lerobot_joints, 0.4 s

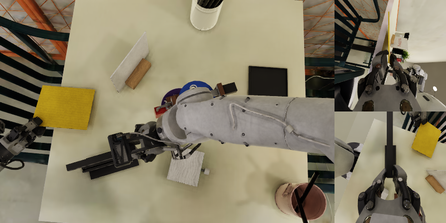R joints 27 -78 -49 -101 -12 -25 -3, 286 81 160, -26 65 -71, 93 36 -1, 17. L joints 79 -31 -35 -61 -76 -47 -42, 362 382 35, 78 -60 -19, 22 -3 98, 3. Camera 215 -20 915, 23 2 -97, 7 -100 0
{"right_j1.pos": 26.8, "right_j2.pos": -78.3, "right_j3.pos": -48.8, "right_j4.pos": -100.7, "right_j5.pos": -11.7, "right_j6.pos": -25.0, "right_j7.pos": -3.0, "right_grip.pos": 14, "left_j1.pos": 79.4, "left_j2.pos": -31.2, "left_j3.pos": -34.7, "left_j4.pos": -60.6, "left_j5.pos": -76.0, "left_j6.pos": -46.7, "left_j7.pos": -42.4, "left_grip.pos": 2}

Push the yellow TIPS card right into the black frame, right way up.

{"right_j1.pos": 26.8, "right_j2.pos": -78.3, "right_j3.pos": -48.8, "right_j4.pos": -100.7, "right_j5.pos": -11.7, "right_j6.pos": -25.0, "right_j7.pos": -3.0, "right_grip.pos": 0, "left_j1.pos": 87.6, "left_j2.pos": -20.0, "left_j3.pos": -40.5, "left_j4.pos": -78.5, "left_j5.pos": -86.0, "left_j6.pos": -36.9, "left_j7.pos": -37.3, "left_grip.pos": 0}
